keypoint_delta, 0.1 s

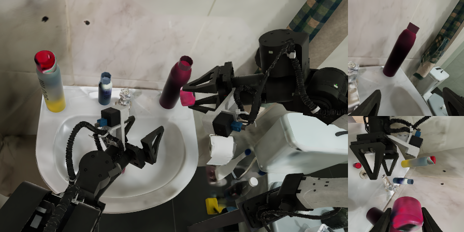R 153 436 294, -82 57 9, -49 -77 40, 40. L 79 564 279, 56 2 83, 72 -51 -48, 84. Camera 701, 23 85 47, 97 -26 0

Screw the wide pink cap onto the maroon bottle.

R498495501550528508578599474 L548530544475538539425476513
